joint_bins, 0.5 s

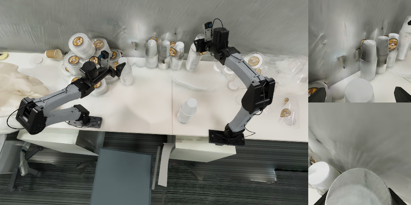R joints 25 102 88 -16 0 0, 486 -202 269, 79 38 -48, 43 -90 0, 66. L joints -32 53 26 22 0 0, 296 248 256, 85 -52 -9, -52 -85 0, 91. Camera -272 -4 984, 42 3 -91, 11 -99 2

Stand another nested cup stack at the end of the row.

130 140 128 141 127 128 110 127 171 114 184 126 126 255
